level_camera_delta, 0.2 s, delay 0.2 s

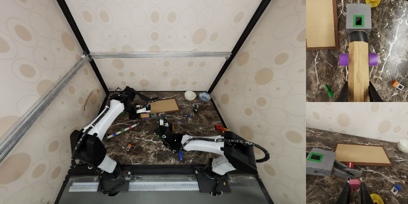R 67 634 353, -9 33 94, 99 -11 13, 15. L -98 607 373, 33 93 16, 13 12 -98, 28. Camera 799, 0 77 63, 100 0 0

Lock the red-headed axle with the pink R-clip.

R498477511517499510493 L503494494498500500472
